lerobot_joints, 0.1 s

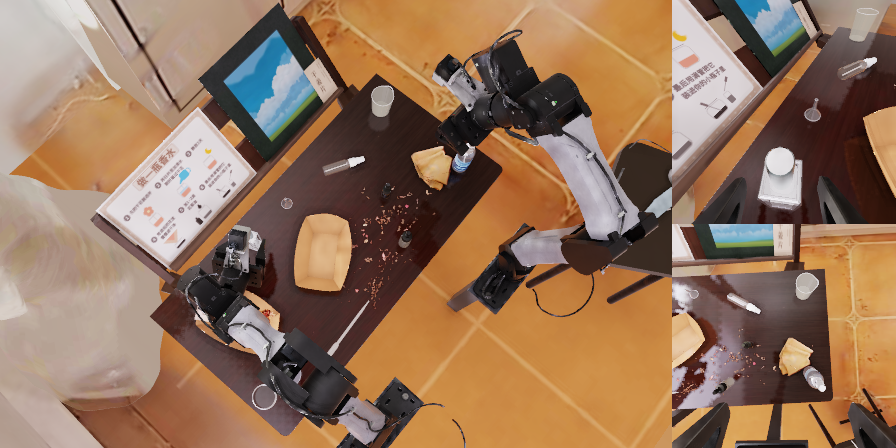R joints -14 76 99 -84 -5 -11, 273 -278 303, 47 -2 -88, -3 -100 1, 92. L joints 4 115 65 4 55 41, 459 125 71, 44 -79 -43, -87 -49 0, 55. Camera 128 215 1230, 18 -20 -96, -75 -67 0
{"right_j1.pos": -13.6, "right_j2.pos": 76.2, "right_j3.pos": 98.9, "right_j4.pos": -84.5, "right_j5.pos": -4.5, "right_j6.pos": -10.6, "right_grip.pos": 100, "left_j1.pos": 3.8, "left_j2.pos": 115.3, "left_j3.pos": 65.1, "left_j4.pos": 3.8, "left_j5.pos": 54.9, "left_j6.pos": 40.9, "left_grip.pos": 60}

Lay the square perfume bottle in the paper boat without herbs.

{"right_j1.pos": -13.6, "right_j2.pos": 76.2, "right_j3.pos": 98.9, "right_j4.pos": -84.5, "right_j5.pos": -4.5, "right_j6.pos": -10.6, "right_grip.pos": 100, "left_j1.pos": 3.2, "left_j2.pos": 116.0, "left_j3.pos": 65.7, "left_j4.pos": 4.1, "left_j5.pos": 54.7, "left_j6.pos": 40.6, "left_grip.pos": 60}
